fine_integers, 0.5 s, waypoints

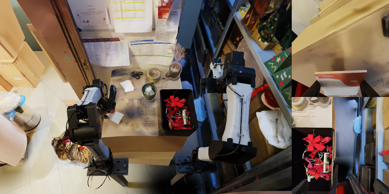R 277 -279 308, 46 -1 -89, 0 -100 1, 95. L 285 237 64, 3 -18 -98, 87 -48 12, 61. Camera -172 39 921, 55 -1 -83, -2 -100 0
27683,-27917,30829,30431,49,7442,9456,28540,23707,6397,25648,14925,-941,6092

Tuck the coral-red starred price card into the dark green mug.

27676,-27913,30836,30433,48,7443,9460,32525,17032,13185,27207,9962,7169,4946
